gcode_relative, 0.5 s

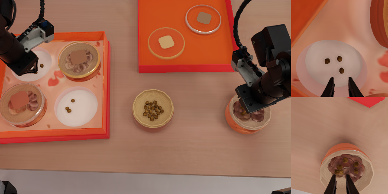R 258 -256 78, 13 3 -99, 37 -93 2, 18. L 368 313 64, 13 -6 -99, -68 -74 -5, 25. Camera -4 0 725, 39 0 -92, 0 -100 0

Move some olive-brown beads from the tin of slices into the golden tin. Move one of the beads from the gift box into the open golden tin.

T1 G91 G1 X-0.5 Y1.7 Z-27.6 A-1.3 B6.4 C-0.3 S18.3
T2 G91 G1 X0.2 Y0.0 Z-24.6 A-0.1 B4.2 C-0.1 S24.8
